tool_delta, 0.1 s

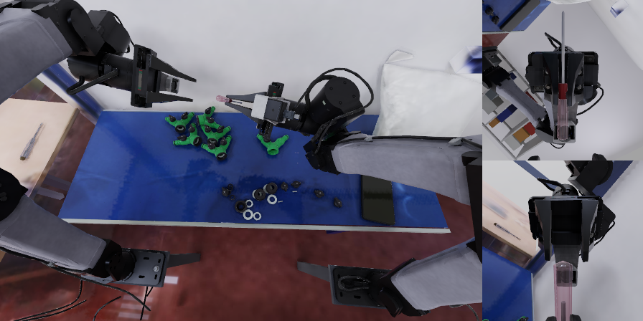R -29 295 270, -97 -16 18, 24 -64 73, 10. L -113 272 282, 96 24 -12, 25 -64 72, 34. Camera 548, -3 90 43, 100 4 0

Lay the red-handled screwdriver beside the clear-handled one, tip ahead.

R500500500500500500494 L500500500500500500501
